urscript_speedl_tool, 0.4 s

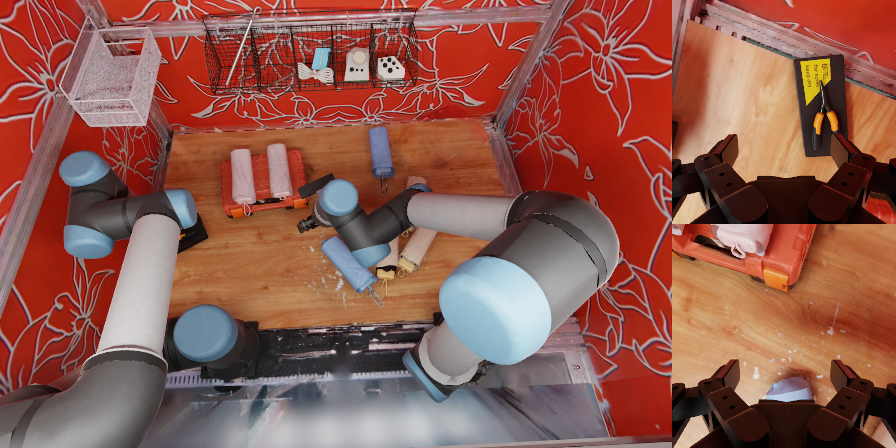R -49 919 500, -17 93 31, 88 0 48, 85. L -474 855 422, 0 100 0, -40 0 92, 85. Camera 1033, -1 88 47, 100 1 0

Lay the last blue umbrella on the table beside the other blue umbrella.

speedl(in_tool([-0.241, 0.035, -0.043, 0.14, 0.00, -0.33]), a=5) # right
rq_move(0) # right
speedl(in_tool([0.000, 0.000, 0.000, 0.00, 0.00, 0.00]), a=5) # left
rq_move(0) # left
